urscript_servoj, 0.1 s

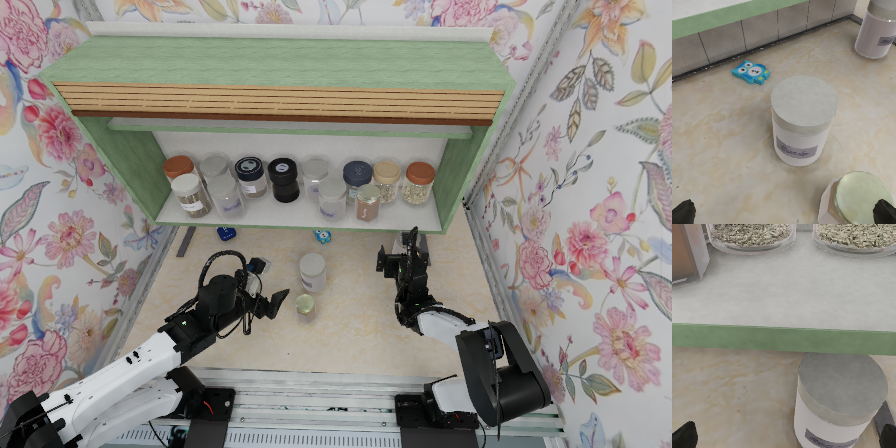R joints 17 80 27 38 16 4, 391 -230 156, 96 1 -27, 2 -100 1, 94. L joints -36 50 27 -3 -2 -2, 259 122 173, 74 -50 -45, -56 -83 2, 94. Camera -116 -58 891, 63 2 -78, 3 -100 0
servoj([0.3042, 1.3958, 0.4655, 0.6586, 0.2868, 0.0693]) # right
rq_move(3) # right
servoj([-0.6332, 0.8740, 0.4651, -0.0458, -0.0275, -0.0351]) # left
rq_move(1) # left

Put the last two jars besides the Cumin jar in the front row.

servoj([0.1822, 1.5156, 0.3648, 0.9664, 0.1107, 0.0175]) # right
rq_move(0) # right
servoj([-0.7310, 0.8692, 0.4212, -0.1059, -0.0064, -0.0078]) # left
rq_move(0) # left
